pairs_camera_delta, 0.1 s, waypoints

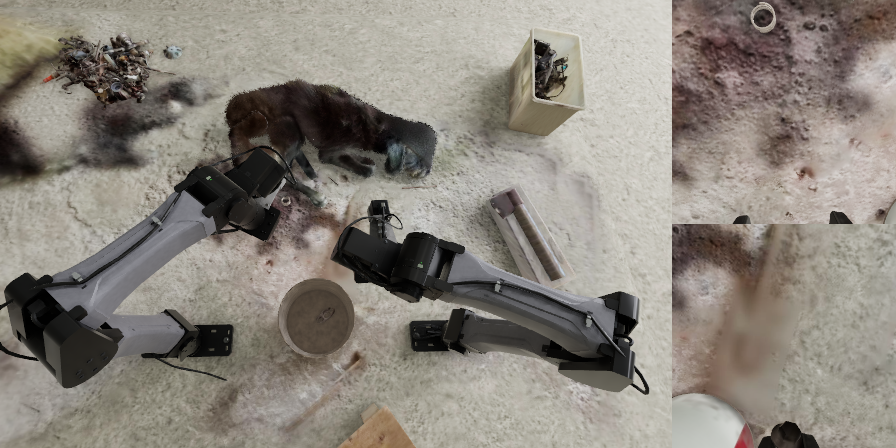R 76 69 661, -9 -3 100, 99 -5 9, 14. L -162 -3 707, 3 16 99, 90 42 -10, 40. Camera 818, 4 -34 -94

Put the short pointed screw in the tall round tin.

R: position x=-40 y=+5 z=-14 rotation rx=+3.2 ry=-1.7 rz=-6.8 grip=-4 | L: position x=+10 y=-15 z=+17 rotation rx=-0.8 ry=+0.4 rz=+0.9 grip=+1
